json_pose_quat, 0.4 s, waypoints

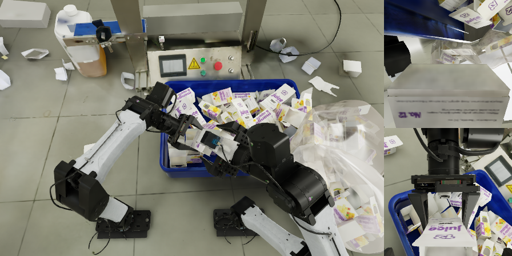R 153 -88 369, 61 59 -53, 79 -47 39, 94. L 214 -59 266, -25 -85 -45, 81 -45 39, 67. Camera -87 -17 875, 49 -3 -87, -2 -100 2
{"right": {"position": [0.153, -0.088, 0.369], "rotation": [0.070, -0.711, -0.512, -0.478], "gripper": 0.094}, "left": {"position": [0.214, -0.059, 0.266], "rotation": [0.398, 0.780, 0.344, -0.339], "gripper": 0.067}}

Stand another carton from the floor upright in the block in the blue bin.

{"right": {"position": [0.170, -0.077, 0.340], "rotation": [0.077, -0.706, -0.521, -0.473], "gripper": 0.095}, "left": {"rotation": [0.397, 0.780, 0.346, -0.339], "gripper": 0.066}}
